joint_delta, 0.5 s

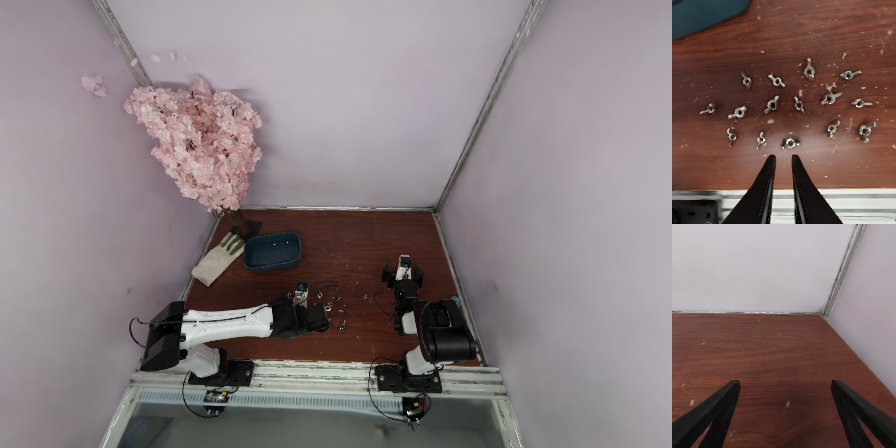R joints 3 89 11 68 10 -1, 363 -318 111, 97 -13 -22, -12 -99 7, 93. L joints -72 90 64 -57 -25 -66, 154 52 110, 41 3 -91, -8 -99 -7, 18. Camera -101 -86 930, 63 3 -77, 3 -100 -1

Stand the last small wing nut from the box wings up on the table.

R500500500500500500499 L498473475511504454499
